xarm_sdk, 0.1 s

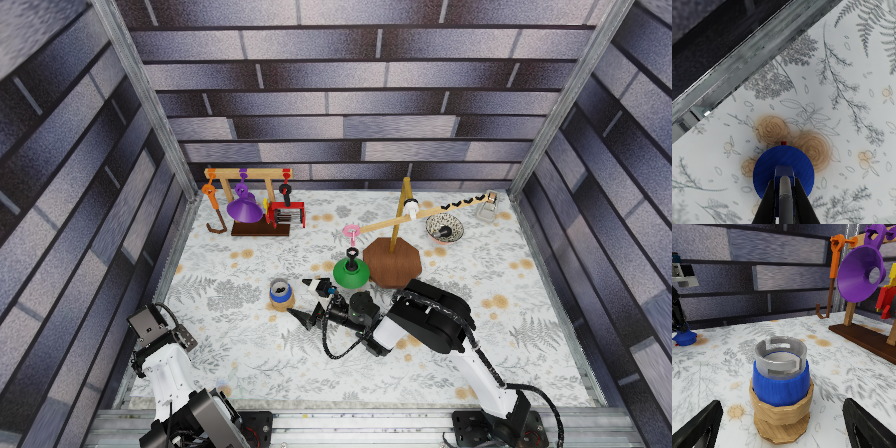R 296 158 73, 38 92 1, 92 -38 1, 88. L 170 465 45, 34 36 -87, 73 -68 0, 12. Camera -120 59 893, 63 0 -78, 0 -100 0
right.set_servo_cartesian([295.9, 157.9, 73.0, 28.5, -89.4, -141.1])
right.set_gripper_position(792)
left.set_servo_cartesian([170.3, 465.4, 44.9, -180.0, -29.4, 46.9])
left.set_gripper_position(105)

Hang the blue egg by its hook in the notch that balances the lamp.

right.set_servo_cartesian([310.9, 190.6, 67.8, 155.4, -89.4, -268.6])
right.set_gripper_position(799)
left.set_gripper_position(0)
